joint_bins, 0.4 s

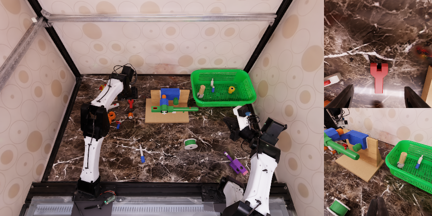R joints -26 52 43 -34 -58 -38, 273 -304 235, 77 52 -36, 56 -83 -1, 0. L joints -15 138 124 -63 -4 -19, 515 185 64, 26 1 -97, 9 -100 2, 67. Camera -89 -15 912, 53 0 -85, 0 -100 0

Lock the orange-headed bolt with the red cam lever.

128 128 128 128 128 128 0 129 133 127 136 129 127 186
